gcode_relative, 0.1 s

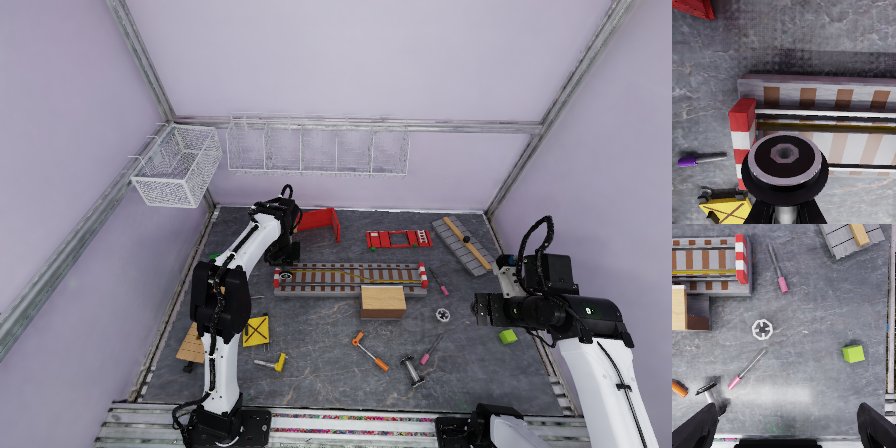R 226 -315 238, 43 0 -90, 0 -100 0, 92. L 408 211 99, 3 0 -100, 7 -100 0, 14. Camera -51 50 859, 64 1 -77, 3 -100 1

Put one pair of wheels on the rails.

T2 G91 G1 X-1.5 Y-0.4 Z-1.9 A0.2 B0.3 C-0.1 S0.0
